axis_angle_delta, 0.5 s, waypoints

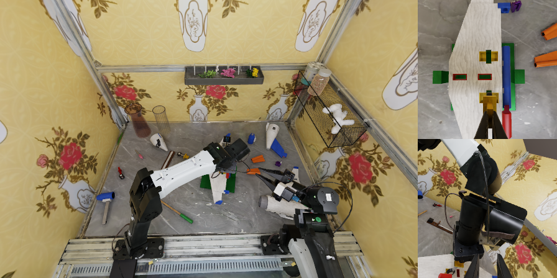R 169 -166 328, 48 87 15, 59 -44 68, 19. L 294 -58 183, 49 -9 -87, -20 -98 -1, 5. Camera -109 17 849, 64 -1 -77, -2 -100 0

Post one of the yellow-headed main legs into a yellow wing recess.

right position: 0.0 0.0 0.0; gripper: 2.0
left position: 0.1 0.0 -2.3; rotation: -0.65 -0.16 0.74 0.3; gripper: 0.0
